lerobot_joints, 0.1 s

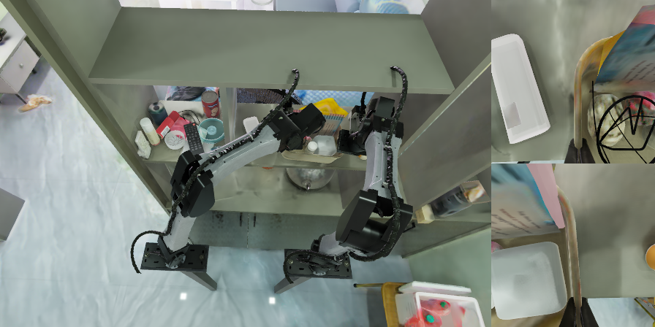R joints -18 86 77 -59 -12 -9, 333 -299 487, 41 9 -91, -8 -99 -14, 5. L joints -53 115 112 -62 -27 -48, 349 -103 506, 60 -2 -80, 0 -100 3, 3. Camera -148 -3 1207, 49 2 -87, 4 -100 0
{"right_j1.pos": -17.9, "right_j2.pos": 85.6, "right_j3.pos": 76.7, "right_j4.pos": -59.4, "right_j5.pos": -12.2, "right_j6.pos": -8.8, "right_grip.pos": 6, "left_j1.pos": -53.1, "left_j2.pos": 115.4, "left_j3.pos": 112.1, "left_j4.pos": -61.7, "left_j5.pos": -27.4, "left_j6.pos": -47.5, "left_grip.pos": 3}

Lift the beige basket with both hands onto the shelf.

{"right_j1.pos": -16.6, "right_j2.pos": 92.0, "right_j3.pos": 83.5, "right_j4.pos": -58.1, "right_j5.pos": -10.2, "right_j6.pos": -7.1, "right_grip.pos": 0, "left_j1.pos": -49.1, "left_j2.pos": 122.2, "left_j3.pos": 119.7, "left_j4.pos": -60.9, "left_j5.pos": -22.3, "left_j6.pos": -46.2, "left_grip.pos": 0}
